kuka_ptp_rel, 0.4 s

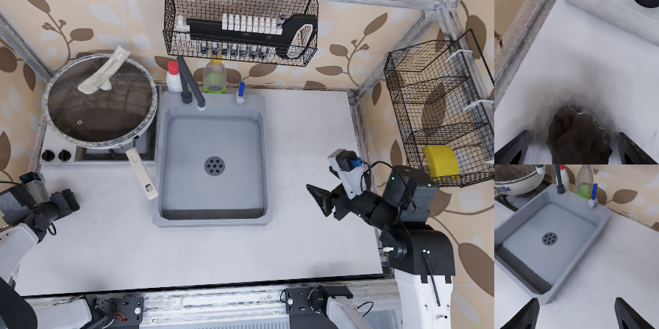R joints -4 65 74 -55 -29 -26, 298 -241 307, 63 46 -62, 58 -81 -1, 73. L joints 30 96 40 -6 3 4, 308 480 16, 45 21 -87, 43 -90 1, 82. Camera 143 9 862, 32 -13 -94, -4 -99 12

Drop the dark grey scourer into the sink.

R: GRIP(74.0)
L: PTP_REL {A1 0.05, A2 -0.04, A3 -0.03, A4 0.00, A5 -0.06, A6 -0.08}
L: GRIP(82.8)
